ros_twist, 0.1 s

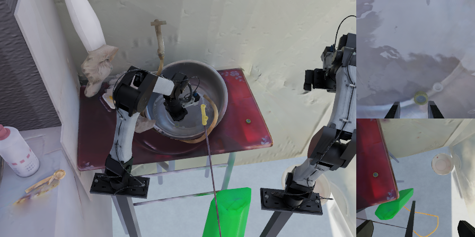R 278 -357 310, 46 1 -89, -1 -100 -2, 92. L 361 128 -10, 20 -16 -97, -81 -58 -7, 32. Camera -525 43 1087, 62 6 -78, 10 -99 0

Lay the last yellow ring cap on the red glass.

right_twist: {linear: {x: 0.000, y: 0.000, z: 0.000}, angular: {x: 0.00, y: 0.00, z: 0.00}}
right_gripper: {position: 0.092}
left_twist: {linear: {x: 0.002, y: -0.002, z: -0.032}, angular: {x: 0.00, y: 0.00, z: 0.00}}
left_gripper: {position: 0.032}
